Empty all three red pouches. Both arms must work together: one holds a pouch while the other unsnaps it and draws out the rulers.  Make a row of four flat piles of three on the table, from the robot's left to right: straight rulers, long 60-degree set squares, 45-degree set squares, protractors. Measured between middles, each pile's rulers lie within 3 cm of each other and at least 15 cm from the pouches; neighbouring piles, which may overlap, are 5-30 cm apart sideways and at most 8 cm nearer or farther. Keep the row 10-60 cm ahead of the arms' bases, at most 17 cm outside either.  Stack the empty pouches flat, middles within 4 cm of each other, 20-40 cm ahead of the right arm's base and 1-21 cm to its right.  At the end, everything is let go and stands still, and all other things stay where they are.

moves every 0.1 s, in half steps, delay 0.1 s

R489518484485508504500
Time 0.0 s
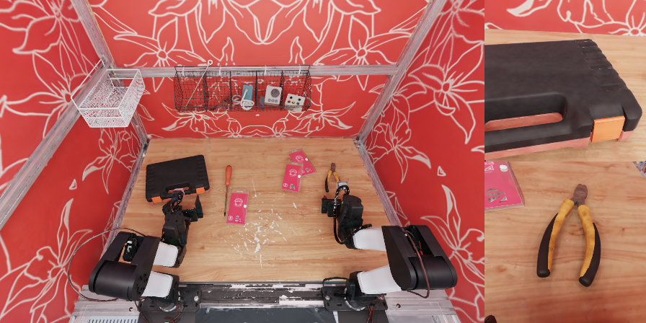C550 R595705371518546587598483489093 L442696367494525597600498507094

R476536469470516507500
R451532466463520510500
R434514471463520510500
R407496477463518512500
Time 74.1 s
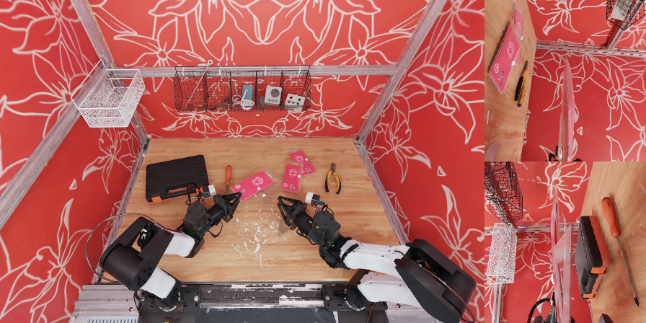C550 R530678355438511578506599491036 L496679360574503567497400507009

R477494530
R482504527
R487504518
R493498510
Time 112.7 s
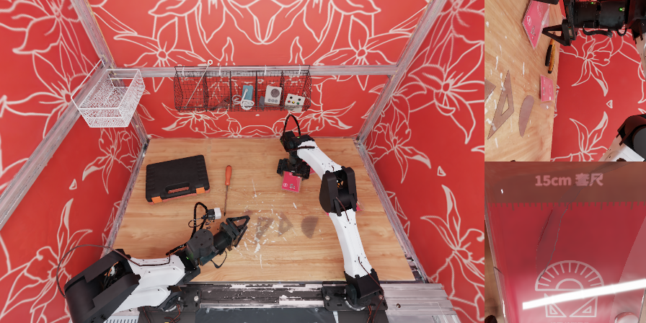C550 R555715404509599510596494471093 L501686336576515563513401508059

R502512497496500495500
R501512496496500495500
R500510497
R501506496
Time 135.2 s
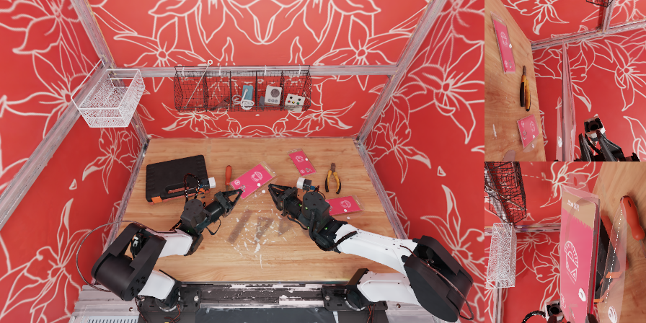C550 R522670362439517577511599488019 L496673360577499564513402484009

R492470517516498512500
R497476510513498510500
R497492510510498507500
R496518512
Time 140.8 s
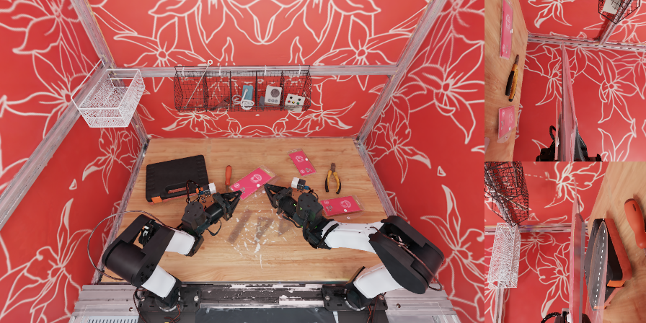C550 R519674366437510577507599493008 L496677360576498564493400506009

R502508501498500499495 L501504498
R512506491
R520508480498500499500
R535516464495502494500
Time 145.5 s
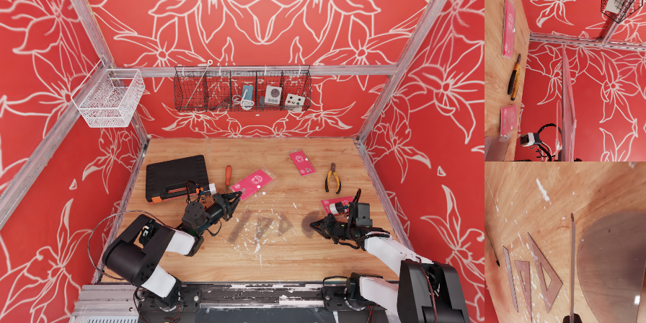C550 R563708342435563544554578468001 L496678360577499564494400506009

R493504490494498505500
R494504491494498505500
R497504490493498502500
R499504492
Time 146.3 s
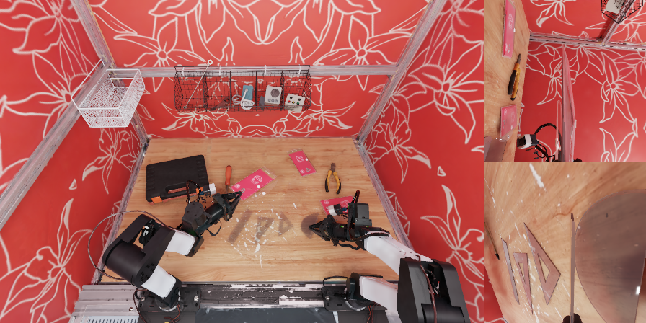C550 R562709340433563540553578466001 L496678360577499564494400506009

R501496506
R501496506
R501496506
R501496506
R501496506
R501498506
R500498503
hold
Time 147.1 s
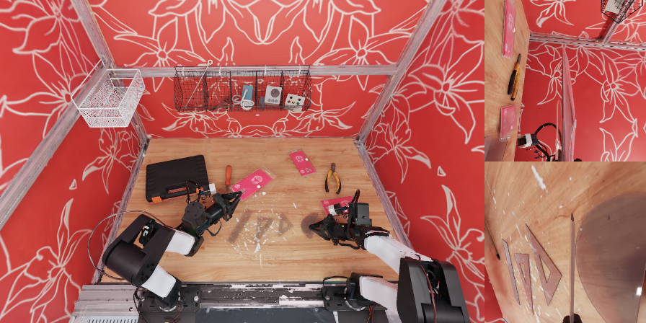C550 R562708341433563540553578466001 L496678360577499564494400506009

hold
hold
R502500501503502500522
R502498501503502500522
R502500501500502500514
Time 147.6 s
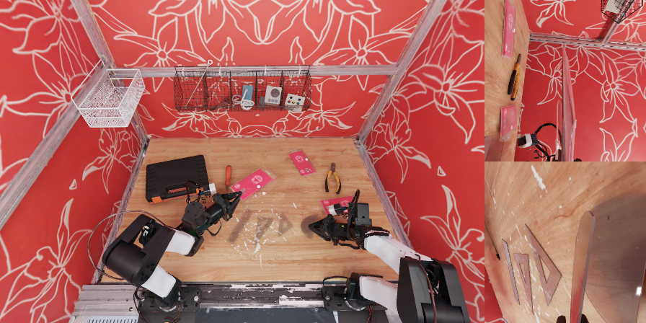C550 R562708341433562540553578466022 L496678360577499564494400506009

hold
hold
hold
R496504489497496500500
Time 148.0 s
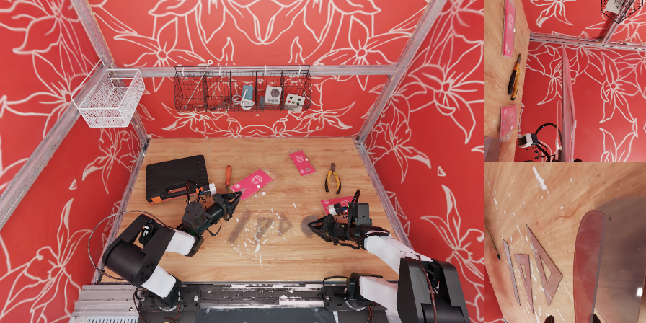C550 R562708341433562540552578466022 L496678360577499564494400506009

R492506477497490500500
R512500484496500502500
R532494491495510504500
R532474517501530506500
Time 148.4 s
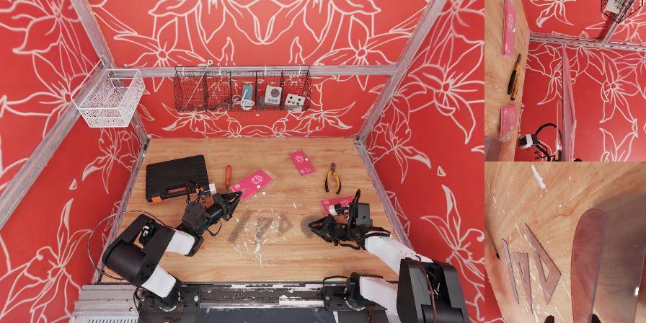C550 R565708341435563542552578464022 L496678360577499564494400506009

R522456541510540507500
R455434546518536513500 L499504502500500503500
R400430543520530520500 L499508502502500507500
R369428531515526526500 L499508502510498517500
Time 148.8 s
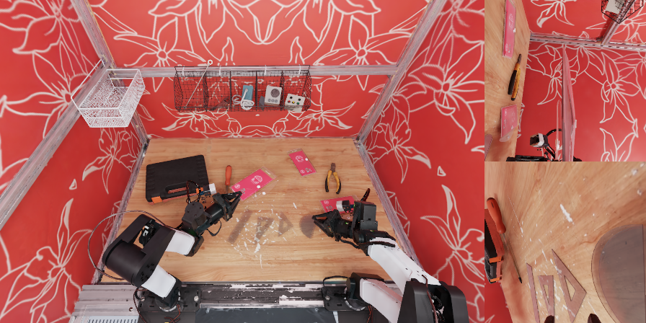C550 R559699345437556555545583467022 L496678360577500564494400507009

R377422540514534528500 L499506502518498523500
R401396548516540529500 L499490502528498529500
R415368553520542530500 L502476501536498529500
R428336556526538532500 L502468501535500524500
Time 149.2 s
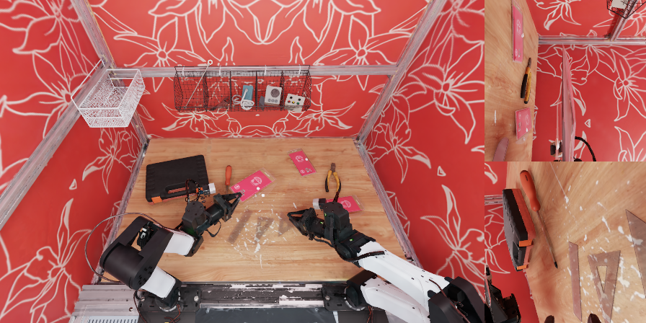C550 R537687346435545561534589470022 L495679360577503564506400498009

R432332547527532530500 L502466504530500517500
R455376534520524523500 L505478504519500512500
R469418524514518515500 L503486502512500507500
R491462518505514506500 L503488502508500503500
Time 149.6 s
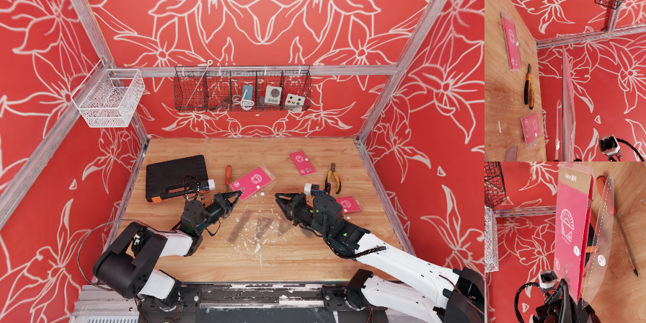C550 R526664350435527571519596480022 L496676360577502564513402487009

R496484515503510502500 L503488502506500502500
R499488512502508501500 L503488502
R498492509 L503486502
R497492508 L503486502
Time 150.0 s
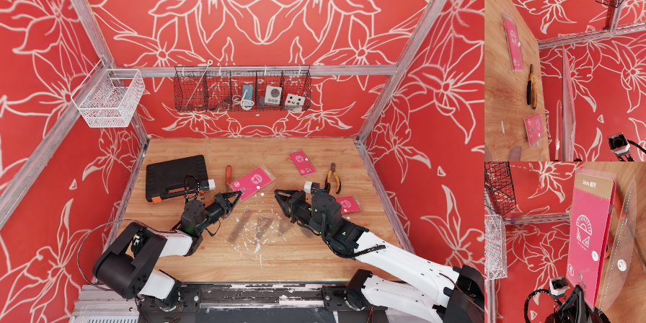C550 R526663351437527573517596480022 L496676360577502564514402486009

R495492506 L502490501
R496496505 L502496501
R498498503
hold
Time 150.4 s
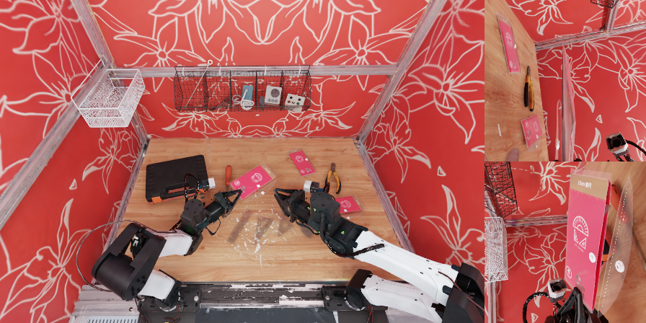C550 R526663352438527574517596480022 L496675360577501564514402485009

hold
hold
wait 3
R490468513515504516500
R480438527532508531500
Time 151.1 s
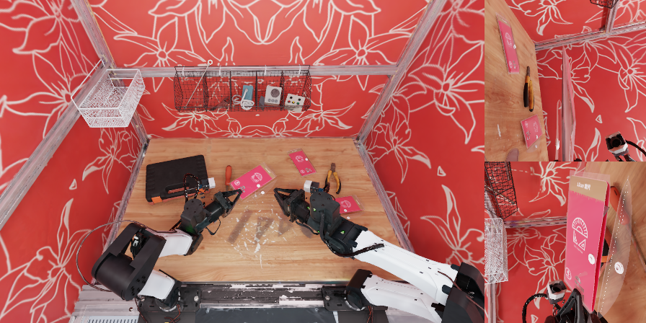C550 R526662353438525575516597481022 L496675360577501564514402485009

R460480537530508527500
R447536538521506518500
R454574528508504506500
R467574518502502501500
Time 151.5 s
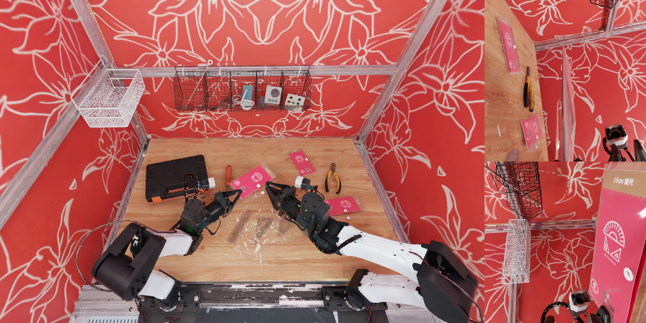C550 R516666359438514578508599489022 L496675360577501564514402485009

R488522509507502508500
R500492503510502510500
R506496499507502508500
R504514498
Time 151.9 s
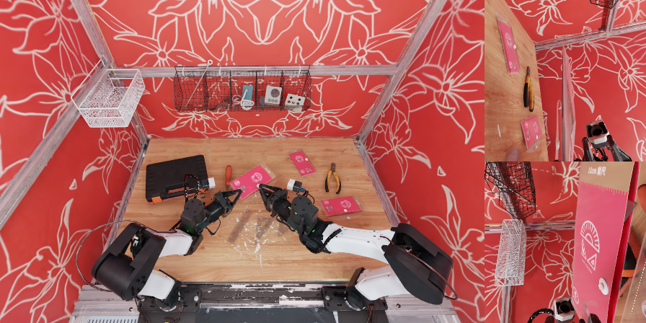C550 R514666361439507579504600494022 L496675360577501564514402485009

R504540498
R504560498496500495500
R503562500493500492500 L501504498502500504500
R502552501493500492500 L501508498505500506500
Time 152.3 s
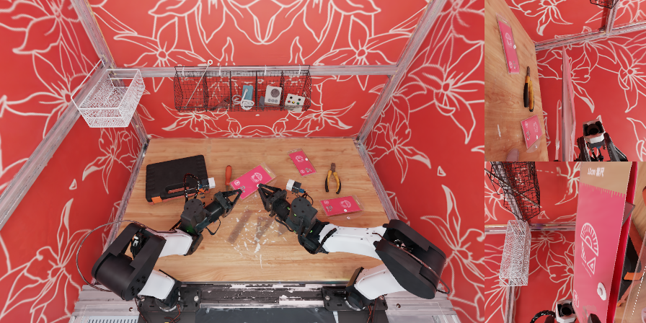C550 R513669361439507579503600494022 L496675360577501564514402485009

R506534499496500495500 L500502500512500511500
R507526498 L499498502518500516500
R508522496 L500494500521500518500
R508522496 L502492497523500520500
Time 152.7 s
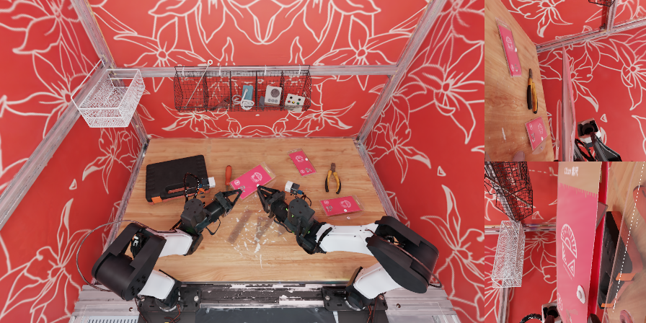C550 R513672362439508579504600493022 L496674361576501565519404478009

R508526496496500495500 L502490494524500521500
R508526496495500494500 L502488494526500522500
R508524496496500495500 L502486494526500522500
R507518498 L505486494526502522500
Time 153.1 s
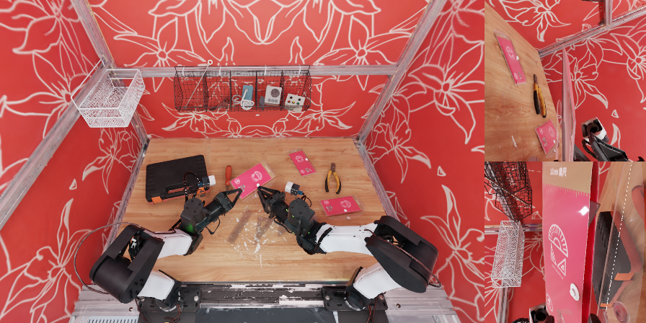C550 R513673361439509579505600493022 L496673360576500565528410467009

R504512498 L503488492523502520500
R501504498 L504486491521502516500
L504492491513502510500
L505494494508502506500
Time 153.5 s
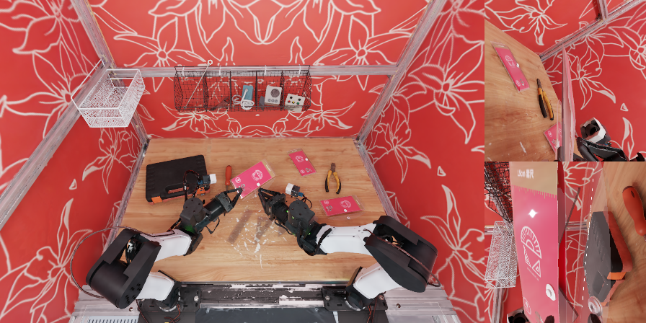C550 R514675361439510579506599492022 L496671360576500564535416459009

L504496495505502504500
L504496495
L502496494
L501496496
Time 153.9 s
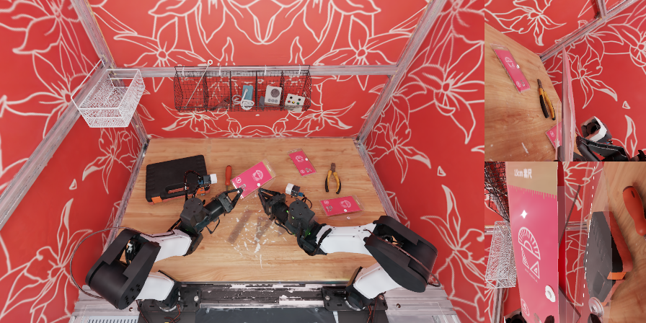C550 R514675361439510579506599492022 L496671360577500564535417457009

L501496496
hold
hold
hold
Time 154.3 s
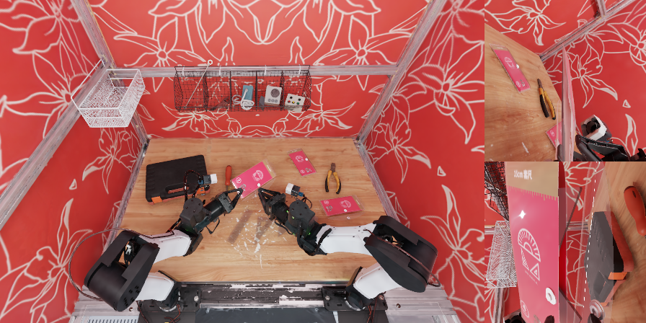C550 R514675361439510579506600492022 L496671359577500564536417457009

hold
L499500502484500485500
L498502503468502469500
L496506505457502460500
R500504500 L495512506454502458500
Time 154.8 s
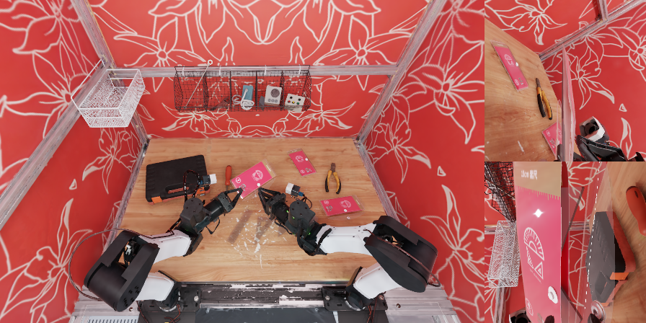C550 R514674361439509579505600493022 L496671360576500565531412464009

R500506500 L496512505456502459500
R500506500 L495510504458502459500
R500506500 L493512502458500459500
R500506500 L492514501458500459500
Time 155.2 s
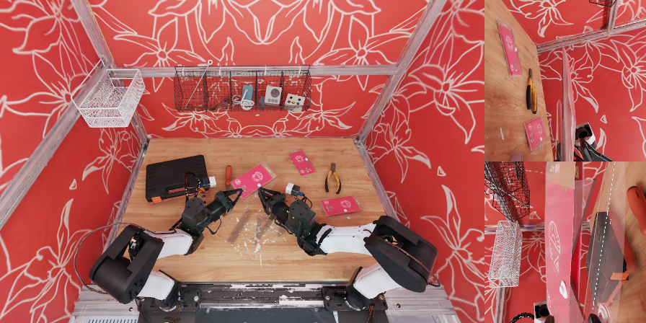C550 R514674361439509579505600493022 L496675361576502565514402487009

R500504500 L491522498462500464500
R500506500 L492528497466500469500
R500506500 L492520497477500478500
L492512497486500485500
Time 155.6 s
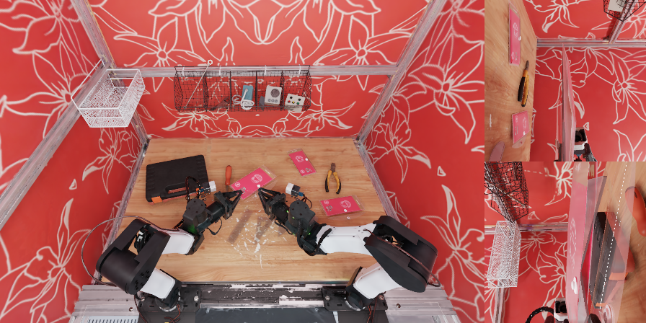C550 R514675361439510579506600492022 L496678361576503565501400504009

L492506497493500490500
L492504497496502492500
L492502497498502493500
L494502495498502493500
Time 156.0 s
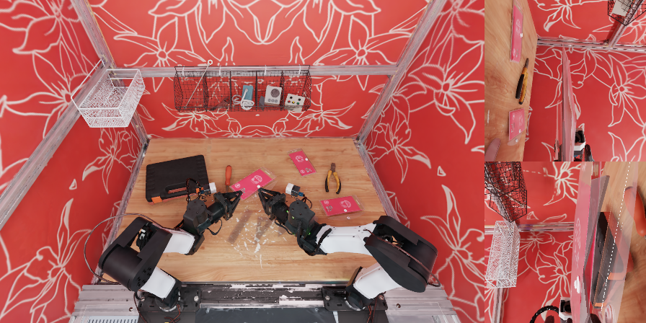C550 R514675361439510579506600492022 L496679361576503565498400507009

L495502496
L497500498
hold
hold
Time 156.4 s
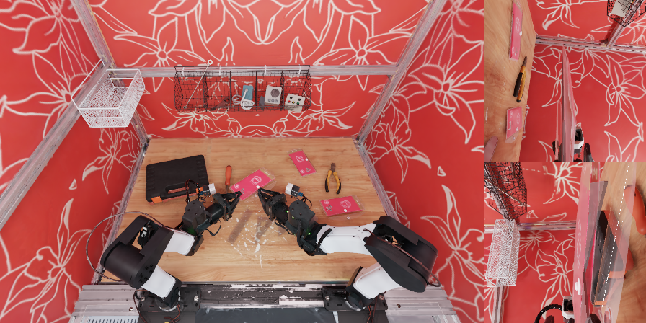C550 R513675361439510578506599492022 L495679361576502565496400508009

R499500502502500501495 L500498500500500500505
R499500502500500503495
R499508502500500500490
R499516502500500500491
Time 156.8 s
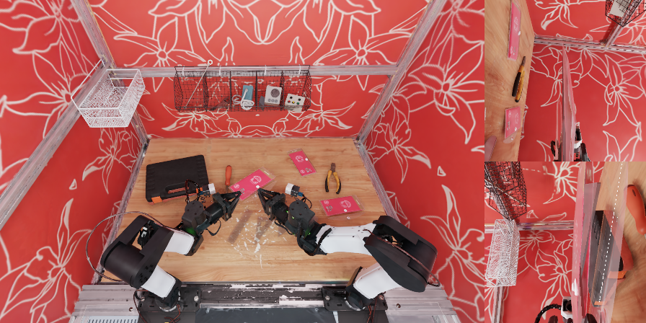C550 R513675361439510578506599492014 L495679361576502565495400508009

R500514503500500500493
R502510501500502500495
R509508492498502499495
R516506485
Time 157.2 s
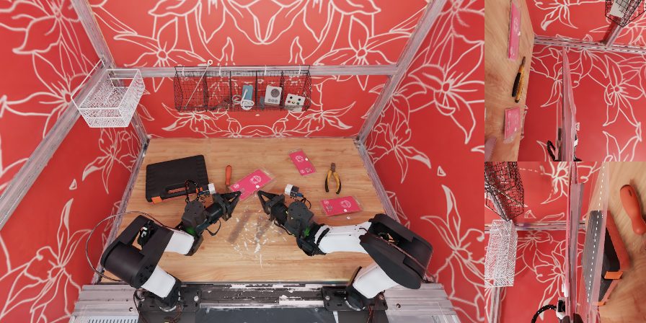C550 R513677361439510578506599492001 L495679361576502565495400508009

R528510476495504496500
R538514469495506494500
R552516451493506490500 L496498505
R564520435492506487505 L489500512502492501500
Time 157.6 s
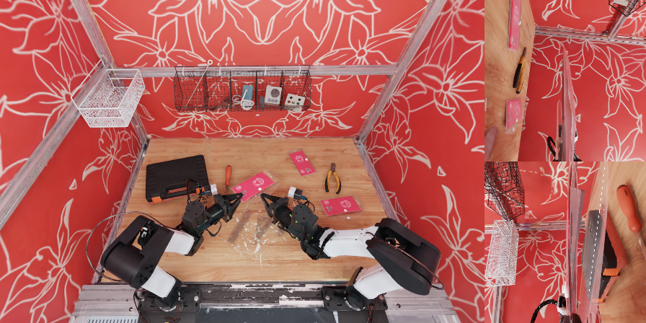C550 R517677357439511579506599491001 L498679358580502560496400509009

R568510423494504491500 L484498518502486501500
R564498421498502496500 L488498513502490501500
R547488438500500500500 L498498503
R532480454503500502500 L504500495
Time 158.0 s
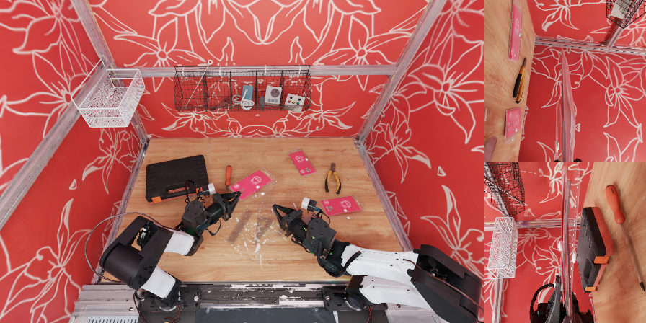C550 R528675344439511578507599491001 L495678361575502566495400508009

R517486478 L506504495
R507498490 L506504495
R504504498 L506504495
L506504495
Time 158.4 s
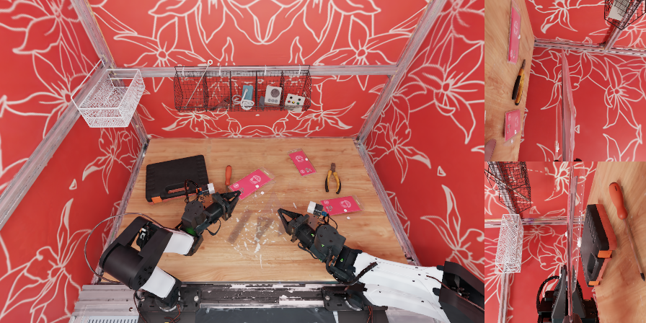C550 R529674341439511579507599491001 L495678361575502566496400507009

L505504496
R501496498 L505504496
R501494498 L504504498
R501494498 L504504498
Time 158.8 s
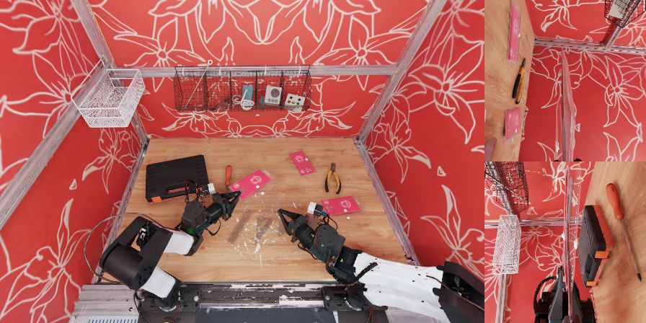C550 R530675341439512579507599491001 L495678361576502565496400507009

R501494498 L503504500
R501494498
R500494500
R500496500
